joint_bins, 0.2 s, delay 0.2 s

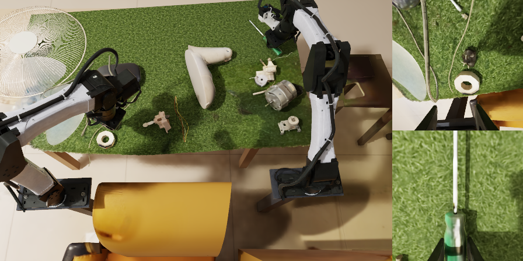R joints 4 143 123 -58 -7 -29, 528 -347 21, 20 14 -97, 54 -84 -1, 23. L joints -48 94 72 -73 -14 -19, 210 230 118, 13 23 -96, -48 -84 -27, 41. Camera -168 -25 1036, 34 -2 -94, -5 -100 1

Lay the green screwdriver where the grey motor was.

128 129 129 127 127 127 125 128 128 128 128 128 128 113
